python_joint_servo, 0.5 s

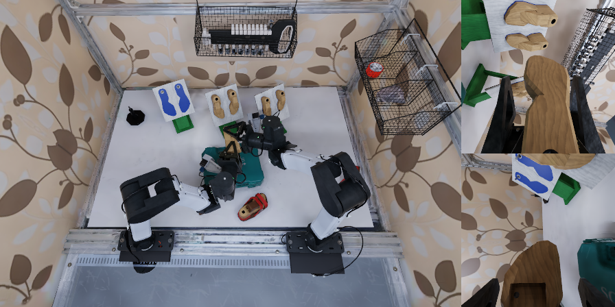R joints 28 99 50 30 -39 73, 358 1 180, 36 90 -26, -3 -27 -96, 77. L joints -66 108 41 68 -58 -104, 304 -14 191, 99 -14 0, 3 26 97, 34. Camera -122 -27 947, 47 3 -88, 1 -100 -2
right.servo_j([0.482, 1.726, 0.868, 0.516, -0.675, 1.272])
right.gripper.move(0.077)
left.servo_j([-1.150, 1.882, 0.720, 1.186, -1.005, -1.808])
left.gripper.move(0.034)

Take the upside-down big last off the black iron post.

right.servo_j([0.485, 1.727, 0.869, 0.550, -0.658, 1.289])
right.gripper.move(0.078)
left.gripper.move(0.000)
